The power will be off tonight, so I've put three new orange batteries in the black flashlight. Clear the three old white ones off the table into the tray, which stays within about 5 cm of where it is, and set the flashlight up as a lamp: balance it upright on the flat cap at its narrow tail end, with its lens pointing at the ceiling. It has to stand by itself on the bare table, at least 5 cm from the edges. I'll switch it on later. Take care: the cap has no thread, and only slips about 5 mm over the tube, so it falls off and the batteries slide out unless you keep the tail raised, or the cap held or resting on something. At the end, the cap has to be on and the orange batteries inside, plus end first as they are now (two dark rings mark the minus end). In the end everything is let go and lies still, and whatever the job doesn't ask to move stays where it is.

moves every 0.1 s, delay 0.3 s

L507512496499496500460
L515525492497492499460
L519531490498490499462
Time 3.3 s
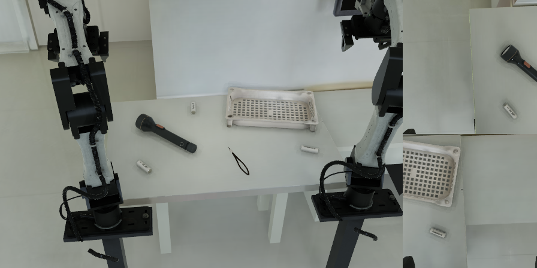C539 R603641516496589546600500509094 L426641500499588547600497508094

L518526490501486500482
L515523492503483501490
L514522494503483501500
L513524495503482501500
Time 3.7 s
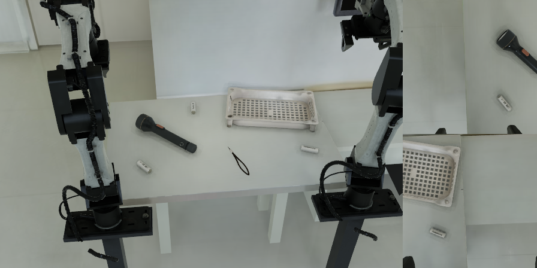C539 R603641516496589546600500509094 L432651496500592539599496511043

L513526495503481501500
L513525495503481500500
L513525495503481500500
L513526495504480500500
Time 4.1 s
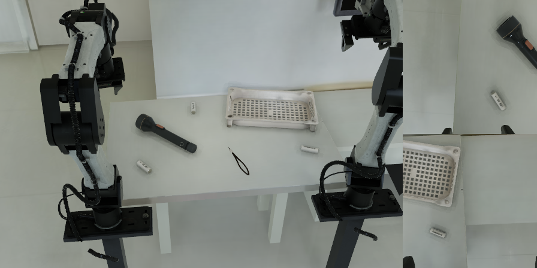C539 R603641516496589546600500509094 L440662492495593535598497522038

L514525495503481500500
L514526494503481500500
L514526495503480500500
L514528494502481500500
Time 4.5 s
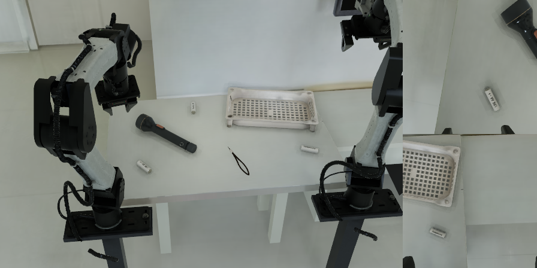C539 R603641516496589546600500509094 L446674488490595530594499534038

L515530494502481500500
L515532495501481500500
L514530495501482500500
L509520498502485500500
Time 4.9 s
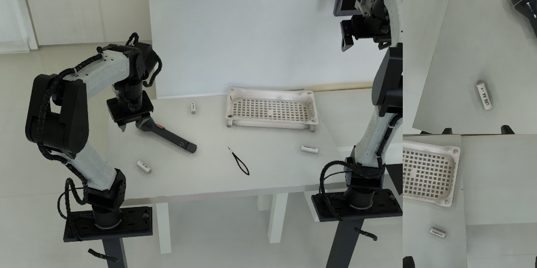C539 R603641516496589546600500509094 L453683484487595527589499546038

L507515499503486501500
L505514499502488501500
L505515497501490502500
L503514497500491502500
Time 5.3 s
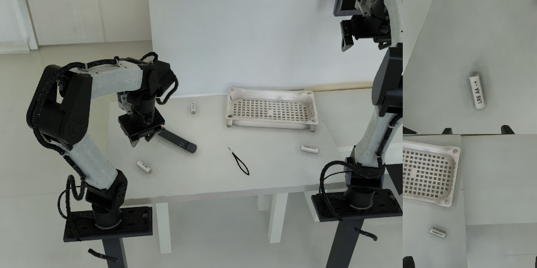C539 R603641516496589546600500509094 L458693482484596523583500556038

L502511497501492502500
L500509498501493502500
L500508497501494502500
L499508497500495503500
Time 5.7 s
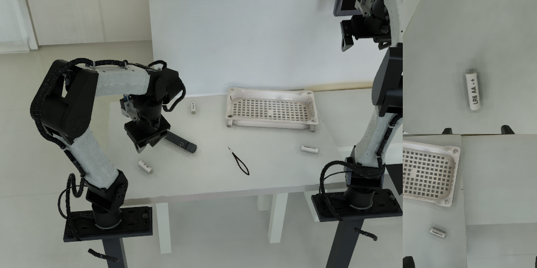C539 R603641516496589546600500509094 L461697481483596521578499563038

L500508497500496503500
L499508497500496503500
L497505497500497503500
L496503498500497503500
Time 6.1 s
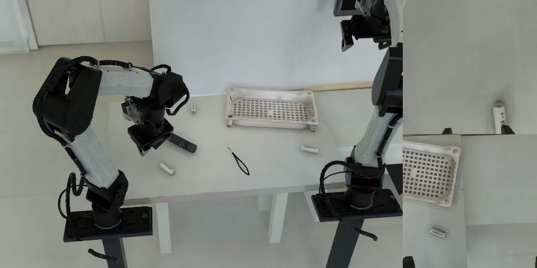C539 R603641516496589546600500509094 L463700481484596521575498566038

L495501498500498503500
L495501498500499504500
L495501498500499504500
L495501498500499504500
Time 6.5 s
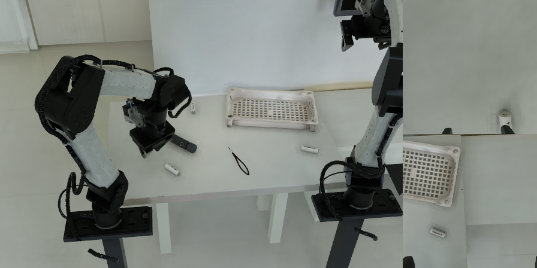C539 R603641516496589546600500509094 L464701481484596521574498567038

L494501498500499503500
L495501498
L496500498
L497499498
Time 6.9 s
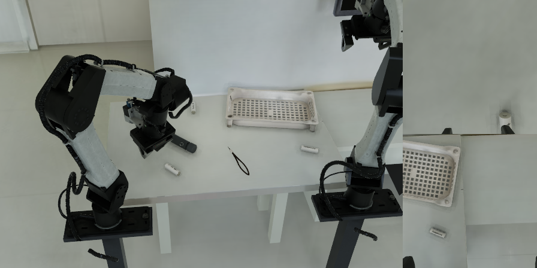C539 R603641516496589546600500509094 L464701481482596522574498568038

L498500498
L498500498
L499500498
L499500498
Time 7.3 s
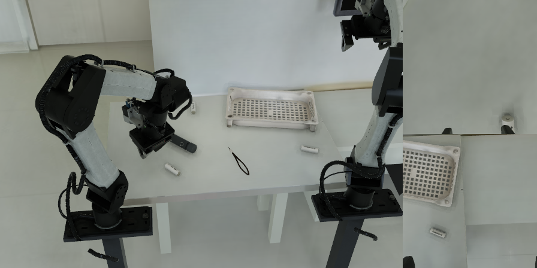C539 R603641516496589546600500509094 L463701481481596522573499568038

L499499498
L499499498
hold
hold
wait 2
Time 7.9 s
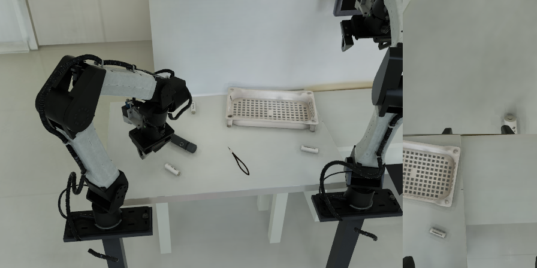C539 R603641516496589546600500509094 L463702480480596521573500568038

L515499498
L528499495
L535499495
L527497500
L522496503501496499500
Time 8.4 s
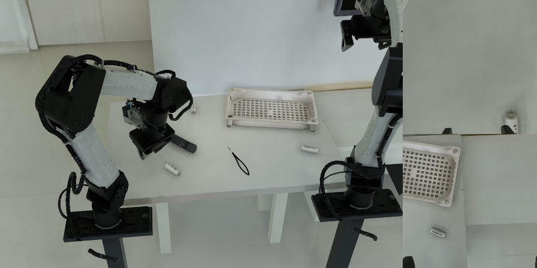C539 R603641516496589546600500509094 L464702479480596521574501567038

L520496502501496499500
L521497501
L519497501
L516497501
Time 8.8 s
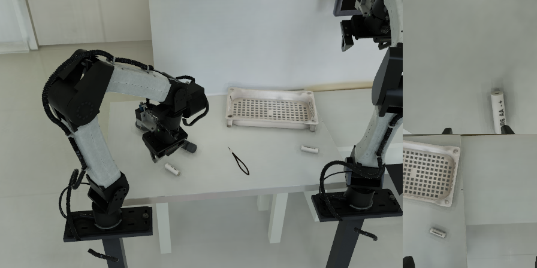C539 R603641516496589546600500509094 L472702477480596521575501567038

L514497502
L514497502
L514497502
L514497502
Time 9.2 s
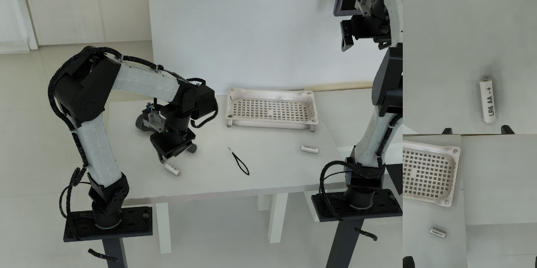C539 R603641516496589546600500509094 L477702476481596521574500567038

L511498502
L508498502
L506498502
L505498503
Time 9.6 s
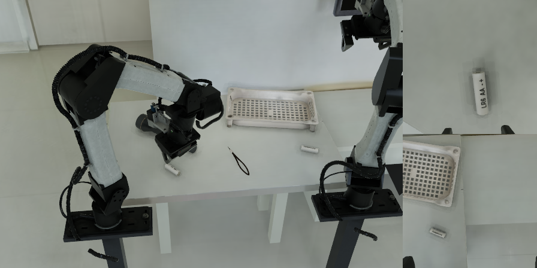C539 R603641516496589546600500509094 L480702476481596521574500568038

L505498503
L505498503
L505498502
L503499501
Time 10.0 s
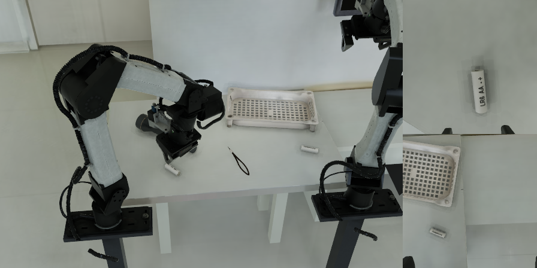C539 R603641516496589546600500509094 L480702476480596521573500568038

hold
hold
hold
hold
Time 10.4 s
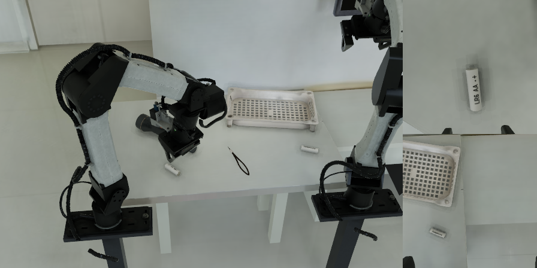C539 R603641516496589546600500509094 L481701477481596521573500568038

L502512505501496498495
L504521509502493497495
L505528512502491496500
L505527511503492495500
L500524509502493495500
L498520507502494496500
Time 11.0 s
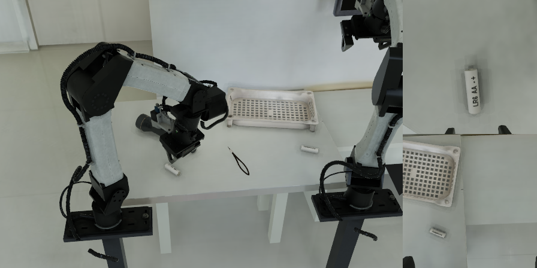C539 R603641516496589546600500509094 L482704477480596520572501570034

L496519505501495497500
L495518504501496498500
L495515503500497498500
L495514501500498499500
